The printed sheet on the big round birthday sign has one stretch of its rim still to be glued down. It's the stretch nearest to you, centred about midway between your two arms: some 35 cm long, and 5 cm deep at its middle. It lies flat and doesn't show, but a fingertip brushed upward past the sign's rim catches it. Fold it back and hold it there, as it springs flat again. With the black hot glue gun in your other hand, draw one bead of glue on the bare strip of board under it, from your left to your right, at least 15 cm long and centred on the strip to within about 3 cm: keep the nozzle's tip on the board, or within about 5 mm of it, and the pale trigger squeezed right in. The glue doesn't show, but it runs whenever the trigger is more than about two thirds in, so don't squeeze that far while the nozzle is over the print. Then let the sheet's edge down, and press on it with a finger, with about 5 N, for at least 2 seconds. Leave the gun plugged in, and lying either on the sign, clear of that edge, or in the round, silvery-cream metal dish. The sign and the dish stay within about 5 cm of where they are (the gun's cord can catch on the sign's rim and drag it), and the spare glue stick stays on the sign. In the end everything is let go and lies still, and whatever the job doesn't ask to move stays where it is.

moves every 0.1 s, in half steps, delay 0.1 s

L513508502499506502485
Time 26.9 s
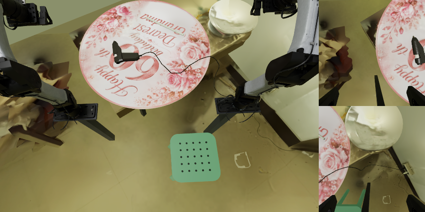C569 R602637400499589546600499504095 L380638393498589545600500506094

L527516504496514502485
L547530506495524504492
L562534509497532505500
L570540512495538507500
L570534512500540507500
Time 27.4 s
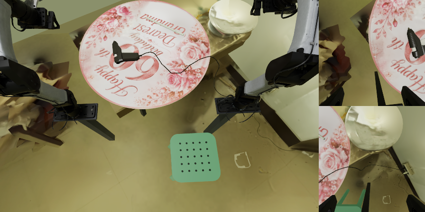C569 R602637400499589546600499504095 L388645393503592539600500493080

L568532514501540508500
L567536516501540508500
L569536517500542507500
L569538517500542507500
L569544520498542506500
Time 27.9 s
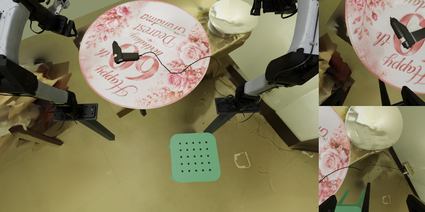C569 R602637400499589546600499504095 L403653395510594534594503466080

L571548518497542508500
L571548521498542506500
L572548519498542506500
L571548518498542506500
L573550517498542506500
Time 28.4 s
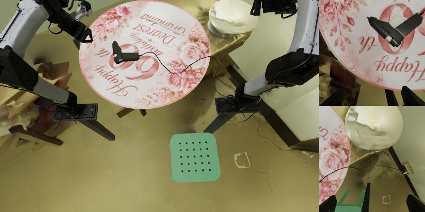C569 R602637400499589546600499504095 L417663396514596526581504442080

L573550517498544506500
L572552516497544505500
L570552515497544505500
L571552513498544503500
L575552511498546503500
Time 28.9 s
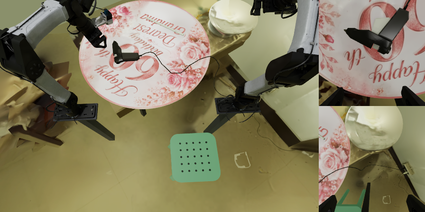C569 R602637400499589546600499504095 L431674399516597517562504422080

L577550512497546500500
L578550514497546500500
L580546515498546499500
L582542516500546497500
L578538514498544496500
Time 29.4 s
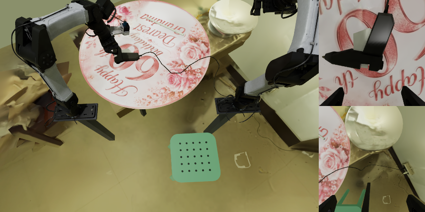C569 R602637400499589546600499504095 L444687400514599508538502407080

L561524511498534496500
L550522508498530496500
L545518505498526496500
L544518504498526496500
L540518502496524495500
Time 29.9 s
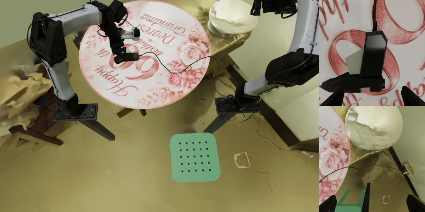C569 R602637400499589546600499504095 L453694401514599504519502402080

L534512500496518495500
L532508500496516495500
L530506499496514495500
L530508499495514497500
L528510498495512497500
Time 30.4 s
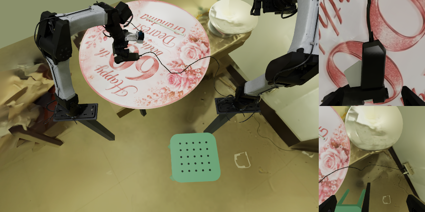C569 R602637400499589546600499504095 L457697402514599503510501401080

L527512497495512497500
L522508493495510497500
L519502494495508497500
L517498497496506495500
L517498497496506495500
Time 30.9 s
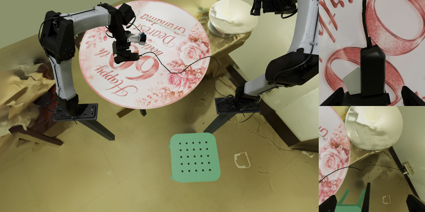C569 R602637400499589546600499504095 L459699402513599501506501400080

L513500495496504495500
L513500495496504495500
L512500496495504497500
L510500497
L505500496
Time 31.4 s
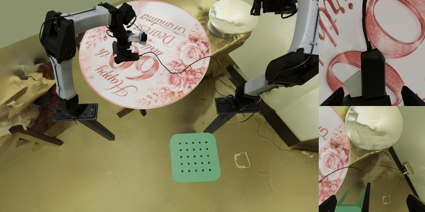C569 R602637400499589546600499504095 L461699403515599501504500400080

L499500494
L496500495
L495500497
L497500498
hold
